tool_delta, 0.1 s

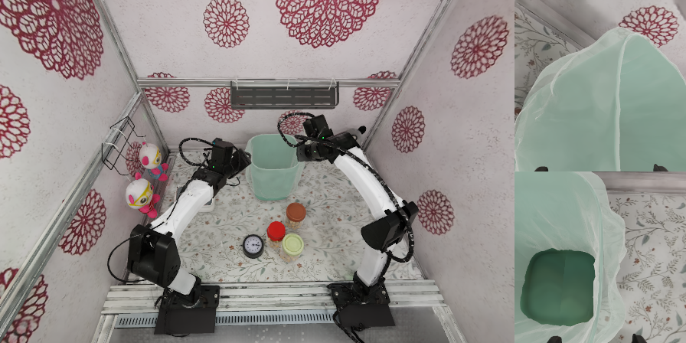R 185 596 577, -11 77 63, 99 6 10, 40. L -52 622 565, 38 50 78, 70 -71 11, 59. Camera 901, 0 78 63, 100 -1 0

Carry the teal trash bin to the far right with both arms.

R499500503500499500499 L500502501499500500501
